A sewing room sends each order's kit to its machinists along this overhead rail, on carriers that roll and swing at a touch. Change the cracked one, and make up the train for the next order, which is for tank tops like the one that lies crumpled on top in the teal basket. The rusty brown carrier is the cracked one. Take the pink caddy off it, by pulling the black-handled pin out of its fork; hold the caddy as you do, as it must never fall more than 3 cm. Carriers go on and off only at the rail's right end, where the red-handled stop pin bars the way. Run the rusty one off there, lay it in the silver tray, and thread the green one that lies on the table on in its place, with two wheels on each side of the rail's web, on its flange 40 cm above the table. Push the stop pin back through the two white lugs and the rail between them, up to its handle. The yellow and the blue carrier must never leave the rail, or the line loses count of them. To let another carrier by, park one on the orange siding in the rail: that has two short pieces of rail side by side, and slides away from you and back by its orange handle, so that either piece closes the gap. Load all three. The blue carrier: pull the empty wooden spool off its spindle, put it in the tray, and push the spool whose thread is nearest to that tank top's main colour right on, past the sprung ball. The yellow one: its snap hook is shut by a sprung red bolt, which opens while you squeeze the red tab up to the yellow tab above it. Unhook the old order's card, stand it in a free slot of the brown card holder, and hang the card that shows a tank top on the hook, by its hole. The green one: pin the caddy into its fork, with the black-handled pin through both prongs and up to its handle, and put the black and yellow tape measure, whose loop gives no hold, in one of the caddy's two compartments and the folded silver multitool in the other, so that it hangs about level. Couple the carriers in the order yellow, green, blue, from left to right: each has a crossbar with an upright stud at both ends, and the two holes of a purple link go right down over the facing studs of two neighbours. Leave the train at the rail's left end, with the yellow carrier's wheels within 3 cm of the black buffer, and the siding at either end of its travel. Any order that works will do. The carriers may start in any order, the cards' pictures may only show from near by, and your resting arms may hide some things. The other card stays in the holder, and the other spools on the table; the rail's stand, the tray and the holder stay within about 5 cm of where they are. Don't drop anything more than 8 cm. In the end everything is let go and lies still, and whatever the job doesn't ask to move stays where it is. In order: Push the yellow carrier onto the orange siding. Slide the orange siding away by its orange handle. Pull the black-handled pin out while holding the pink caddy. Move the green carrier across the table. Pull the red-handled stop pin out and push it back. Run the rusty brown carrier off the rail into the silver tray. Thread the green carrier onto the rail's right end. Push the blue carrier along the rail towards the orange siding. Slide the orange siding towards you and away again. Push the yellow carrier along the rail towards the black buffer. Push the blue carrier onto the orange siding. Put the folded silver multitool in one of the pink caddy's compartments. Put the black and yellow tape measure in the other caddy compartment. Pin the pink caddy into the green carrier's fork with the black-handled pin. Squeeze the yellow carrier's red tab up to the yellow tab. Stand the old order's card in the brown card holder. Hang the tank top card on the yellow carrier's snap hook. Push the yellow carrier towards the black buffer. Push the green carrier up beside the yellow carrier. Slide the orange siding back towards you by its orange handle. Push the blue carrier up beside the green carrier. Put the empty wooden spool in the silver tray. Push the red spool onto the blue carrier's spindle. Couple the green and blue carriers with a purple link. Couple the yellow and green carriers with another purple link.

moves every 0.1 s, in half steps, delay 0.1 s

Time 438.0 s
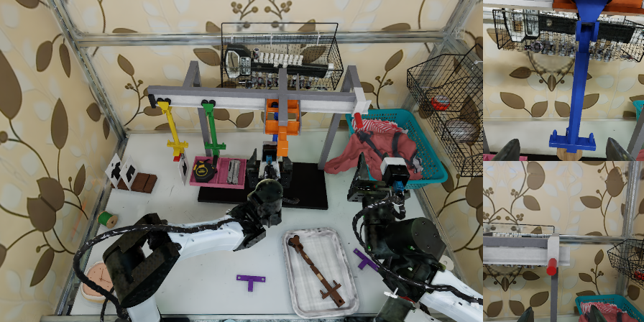C550 R571620354510471595599499489042 L512647382504496600600491496068

R585564501480482505500 L526534498492504515500
R571568499477480507500 L524534499492504515500
R538560497479478508500 L526534498493506517500
R520548495482480509500 L526534498493506517500
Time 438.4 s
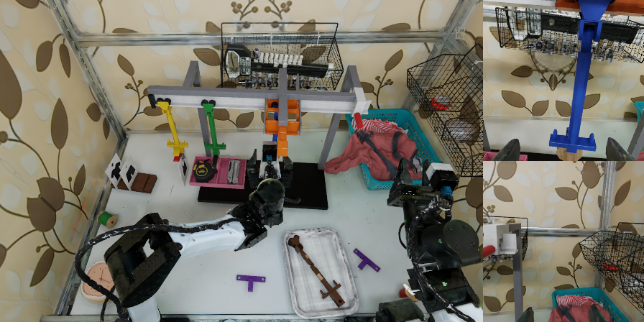C550 R590626354514476596599498485042 L512648382503496600600491497068

R488532497488478508500 L526534498493506517500
R484516499495482507500 L523532498493508517500
R488506497499490507500 L523532498494508519500
R496500495501496506500 L524532495494508519500
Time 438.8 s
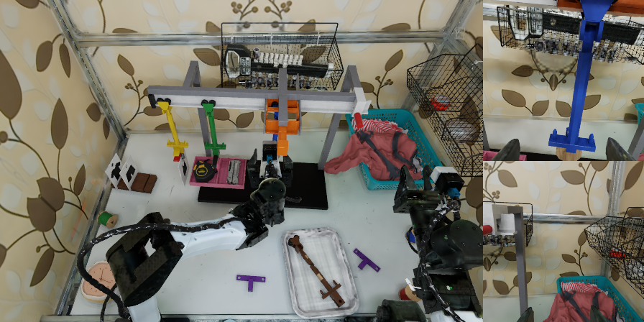C550 R590631354505482598600499494042 L512648382502496600599489498068

R500498496501500506500 L524532495494508519500
R504498494 L522532496494508519500
R504496494 L522532496494508519500
R504496494 L522532496494508519500
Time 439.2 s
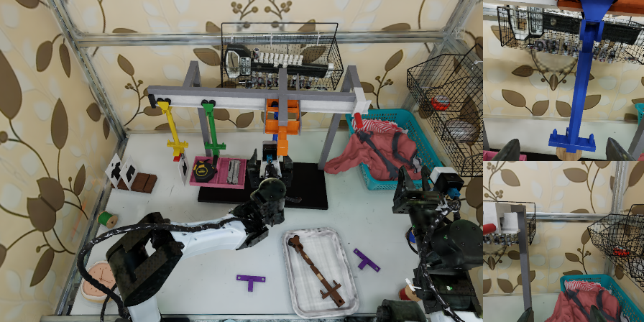C550 R590631354505483598600500495042 L512648382501496600599489498068

R504498498 L522532496494508519500
L522532496494508519500
L522532496494508519500
L523532502494510519500
